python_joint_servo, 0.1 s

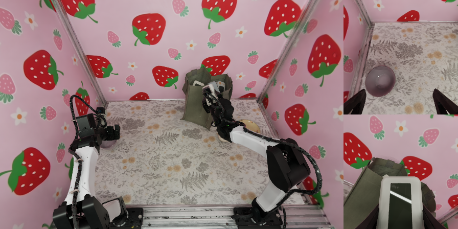R joints 26 98 65 32 21 -28, 497 -132 299, 100 8 -2, 8 -88 47, 51. L joints 18 68 58 -33 13 12, 339 377 229, 76 0 -65, 0 -100 0, 95. Camera -135 56 886, 65 2 -76, 0 -100 -2
right.servo_j([0.454, 1.705, 1.128, 0.554, 0.371, -0.483])
right.gripper.move(0.051)
left.servo_j([0.306, 1.179, 1.008, -0.569, 0.225, 0.215])
left.gripper.move(0.095)

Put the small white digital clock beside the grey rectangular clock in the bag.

right.servo_j([0.464, 1.822, 1.345, 0.584, 0.392, -0.436])
right.gripper.move(0.010)
